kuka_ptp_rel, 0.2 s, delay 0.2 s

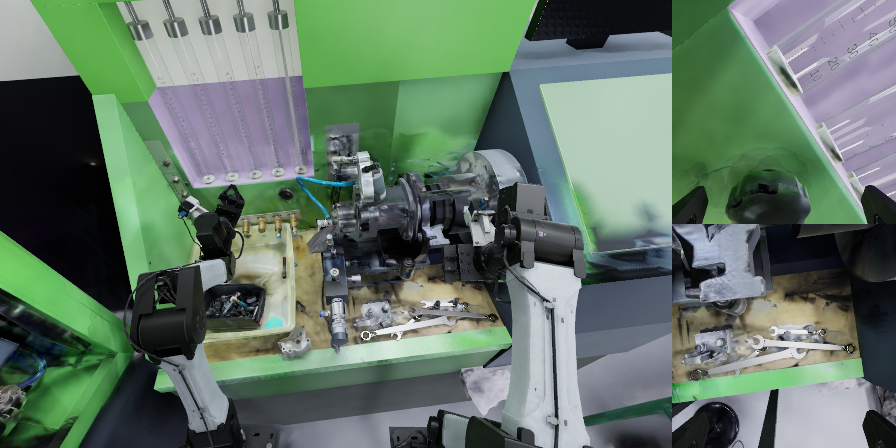R joints -14 78 98 -84 -5 -12, 276 -279 306, 44 -1 -90, 0 -100 0, 95. L joints 9 114 64 51 2 -58, 565 317 226, 99 13 2, 6 -54 84, 95. Camera -60 -31 830, 66 4 -75, 2 -100 -3

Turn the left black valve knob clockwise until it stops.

L: PTP_REL {A1 -0.08, A2 -0.11, A3 0.01, A4 -0.21, A5 -0.37, A6 -16.90}
L: GRIP(75.7)
